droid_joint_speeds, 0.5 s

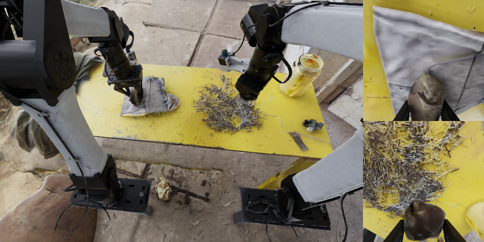R joints 18 94 69 -57 6 -37, 310 -150 95, 16 -6 -99, 80 -58 16, 52. L joints 3 107 72 -58 7 -3, 322 223 42, -4 -13 -99, 9 -99 13, 41. Camera -75 13 542, 51 7 -86, 8 -100 -3

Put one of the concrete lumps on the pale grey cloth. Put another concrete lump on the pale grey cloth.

[0.25, 0.12, 0.15, -0.03, -0.03, 0.11, 0.59, -0.01, 0.01, 0.02, -0.03, -0.01, 0.00, 0.37]
